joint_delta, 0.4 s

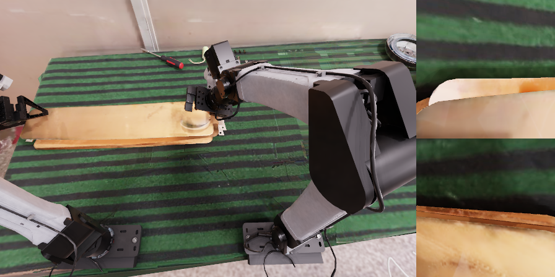R joints 23 100 64 -26 -15 27, 358 -25 86, 30 42 -86, 6 -91 -42, 95. L joints 49 120 93 -61 33 41, 334 479 89, 43 -32 -84, 5 -92 38, 95. Camera -5 -33 587, 46 -2 -89, -2 -100 1

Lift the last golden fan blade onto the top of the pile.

R518545506579440500499 L488510461474559492500
